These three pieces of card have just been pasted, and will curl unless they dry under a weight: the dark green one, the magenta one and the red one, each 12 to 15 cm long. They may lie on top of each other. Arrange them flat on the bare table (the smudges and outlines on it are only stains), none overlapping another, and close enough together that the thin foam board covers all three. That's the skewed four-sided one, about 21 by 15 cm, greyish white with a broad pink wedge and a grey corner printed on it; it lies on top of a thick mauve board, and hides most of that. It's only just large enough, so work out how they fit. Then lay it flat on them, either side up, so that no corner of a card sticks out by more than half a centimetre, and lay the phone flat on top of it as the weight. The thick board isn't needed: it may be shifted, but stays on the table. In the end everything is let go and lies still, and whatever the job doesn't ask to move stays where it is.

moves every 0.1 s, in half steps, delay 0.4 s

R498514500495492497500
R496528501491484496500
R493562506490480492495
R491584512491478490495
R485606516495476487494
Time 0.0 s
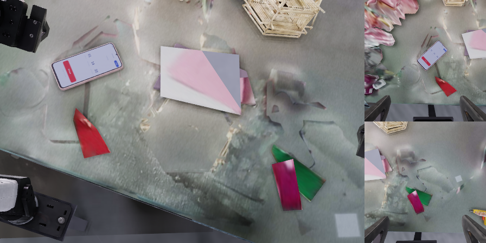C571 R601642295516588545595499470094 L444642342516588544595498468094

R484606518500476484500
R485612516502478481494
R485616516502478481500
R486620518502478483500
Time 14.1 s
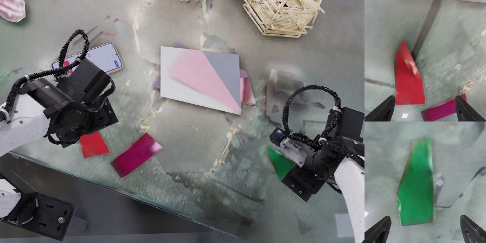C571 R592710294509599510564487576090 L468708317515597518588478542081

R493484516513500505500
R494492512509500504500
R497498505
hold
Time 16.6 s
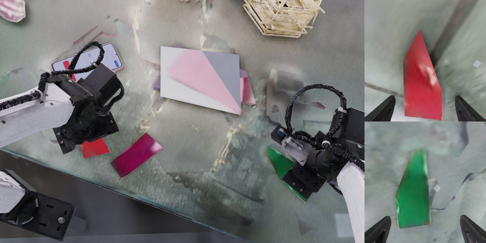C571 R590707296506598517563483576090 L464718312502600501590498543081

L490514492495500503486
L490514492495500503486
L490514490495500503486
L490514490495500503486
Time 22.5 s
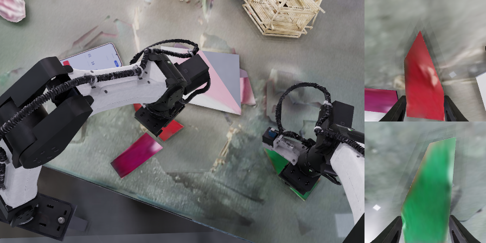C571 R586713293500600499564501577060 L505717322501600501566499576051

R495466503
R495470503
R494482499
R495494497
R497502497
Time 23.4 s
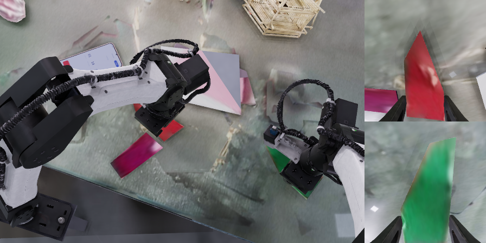C571 R586709293501600501564499577060 L505717322501600501566499576051

L500500498500500500516
R495502503500492498490 L500498500500500500512
R491502504500484498490
R481502506500474498490 L493474496500506502500
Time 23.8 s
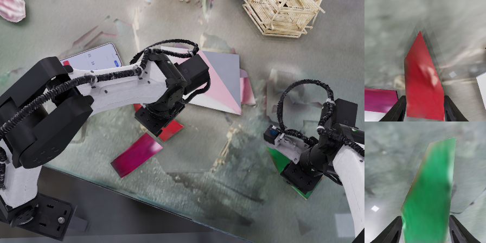C571 R586709293501600501564499577060 L505717322501600501566499576052

R477502505500470500490 L486450491499510506500
R443502513500460498490 L469416501508528506507
R414502518500452498490 L460382515515546505507
R379502526500446498490 L443358536524558498509
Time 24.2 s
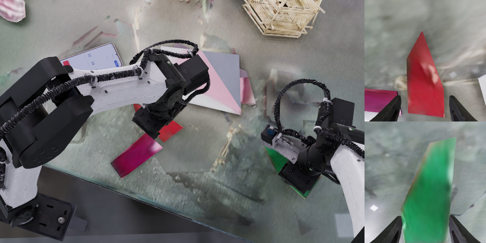C571 R584709293501600501560499580060 L505717321501600501566499576066

R367502529500446498490 L425348550528562498506
R363504530498448499490 L402354556529562500509
R364512525493448497490 L388360550526562504506
R366514523493448496490 L387364545524562507509
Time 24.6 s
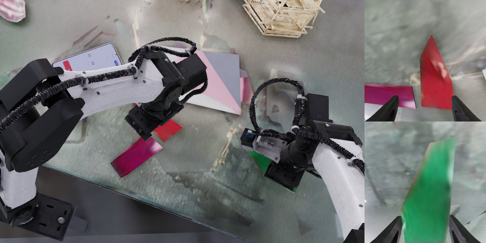C571 R573708295501600501543499590060 L501711320497600500574502567073

R365514521493448496490 L388364540524564507506
R367512518492446494490 L393360543525564502508
R369514518490444494490 L394358541527566502505
R373516517490442492490 L398360538529566500500
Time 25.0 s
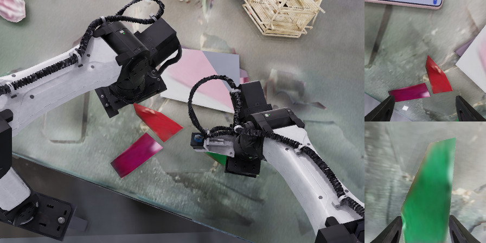C571 R548707301500600503511497599060 L487692328503599510589493546084

R374518515490440490490 L404362530526566498500
R378520512487438489490 L424378526528564496500
R379520511487436489490 L440388526532562495500
R393524508487436487490 L465416516530546495500
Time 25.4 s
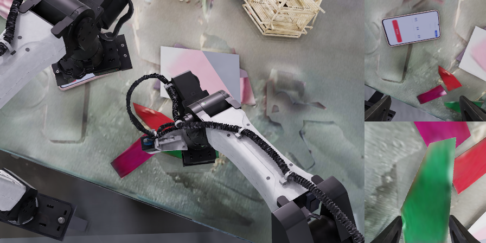C571 R522707306499600503482496598060 L470674337506598519597490523093

R406526503486434485490 L480432513528532496500
R430544506491438488490 L496446507525522494500
R445562509496442491490 L497448507523518495500
R477574507496464493490 L496448507523514495500
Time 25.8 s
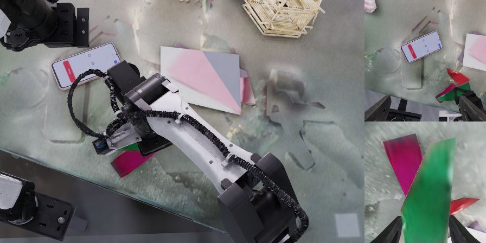C571 R497706311498600504452496588060 L456659344512596526599488499093

R490574510499484494490 L496448507523512495500
R503558505497494495490 L497450507523510495500
R505548503497496495490 L501450506523508495500
R508546500497496495490 L501450506523506493500
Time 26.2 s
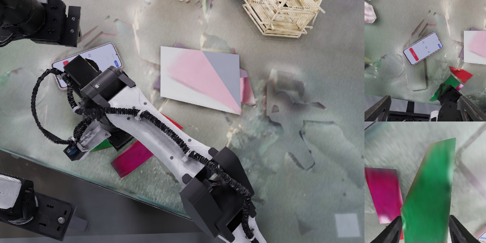C571 R481709313498600504430496571060 L454658345515595527599488489093

R508546500497496495490 L501452506521504493500
R508546500497496495490 L502454508521504493500
R506544501497496495490 L502458508519502495500
R507544503497496495490 L504472509516502496500
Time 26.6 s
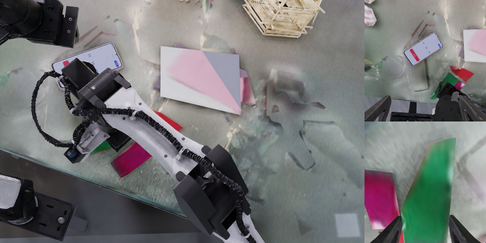C571 R481711313498600503428497569060 L453657345516595527598488486093

R507540503497496495490 L503486512508500498500
R506530501497498495490 L503498512
R504514501 L502502510
L502506508
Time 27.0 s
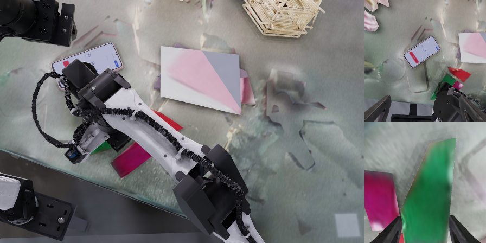C571 R481713313499600503428497569060 L453652344518593533598487484093

R500496502 L501506506
R500496502 L501508504
R500496502 L500508502
R500496500 L500506502
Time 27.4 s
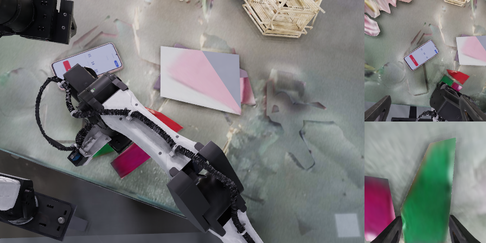C571 R482718313502600501427501568060 L454650345519591536598486483093

R500496500
R498496500
R500496500
hold
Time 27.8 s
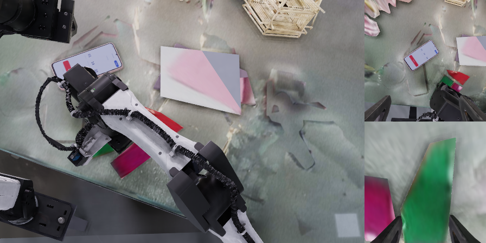C571 R482718313502600501426500568060 L454651346519591536598486483093

hold
R502484500
R505472497500498498490
R500482502502498501490
R494492508505500505490
R497492505503500503490
R500492500502500501490
R501492498
R501492498
R502490500
R502490500
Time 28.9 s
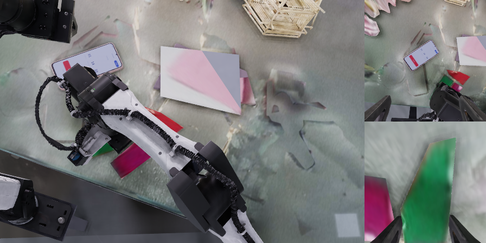C571 R481718313501600502426500568060 L454651346519592535598486483093

R502490500
R502490500
R502490500
R502490500
R500490500
R500490500
R500490502
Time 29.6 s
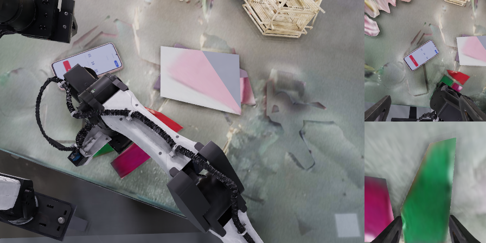C571 R482718313501600502426500568060 L454651346519592535598486483093

R500490502
R500490500
R498492499
R498492500
R500496500
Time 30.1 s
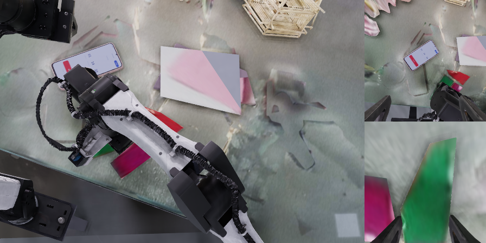C571 R482718313501600502426500568060 L454651346519592535598486483093

hold
hold
R500498498498500500516
R500498498498500500516
